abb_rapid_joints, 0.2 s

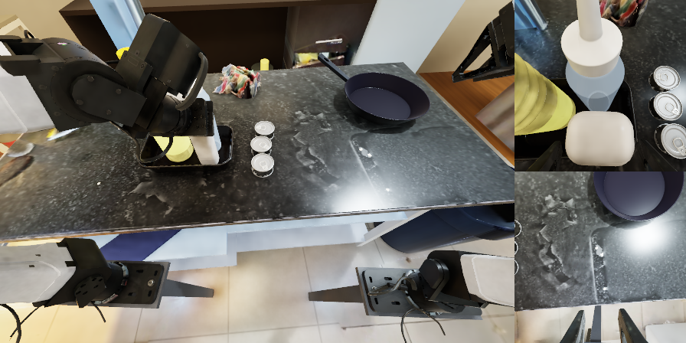R joints -6 77 96 -82 -5 -8, 283 -326 294, 45 4 -89, 4 -100 -2, 32. L joints -40 74 56 -37 -28 -33, 302 157 176, 70 3 -72, 3 -100 -1, 70. Camera -21 2 459, 56 3 -83, 3 -100 -1
T_ROB_R: MoveAbsJ [-6.0,77.3,95.8,-82.4,-4.7,-7.6], vmax, fine, tool0;
T_ROB_R: g_MoveTo 32.2;
T_ROB_L: MoveAbsJ [-40.5,73.9,56.4,-37.1,-28.2,-33.1], vmax, fine, tool0;
T_ROB_L: g_MoveTo 70.3;

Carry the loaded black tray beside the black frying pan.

T_ROB_R: MoveAbsJ [4.4,75.9,90.8,-77.2,1.4,3.6], vmax, fine, tool0;
T_ROB_R: g_MoveTo 32.0;
T_ROB_L: MoveAbsJ [-42.8,70.1,62.7,-50.2,-28.1,-37.9], vmax, fine, tool0;
T_ROB_L: g_MoveTo 70.4;
